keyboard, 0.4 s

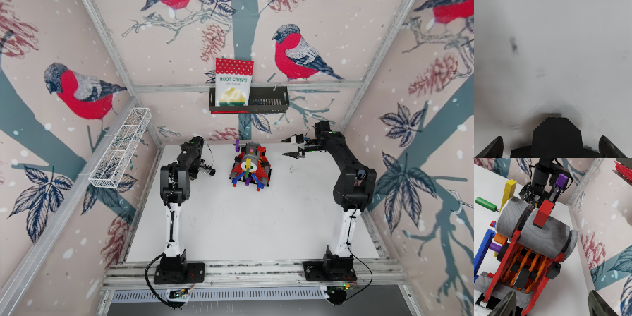R 214 652 606, -94 30 17, 2 -44 90, 59. L -263 861 615, -24 97 10, -25 4 -97, 78. Camera 897, -2 77 64, 100 2 0

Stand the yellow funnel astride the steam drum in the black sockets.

-
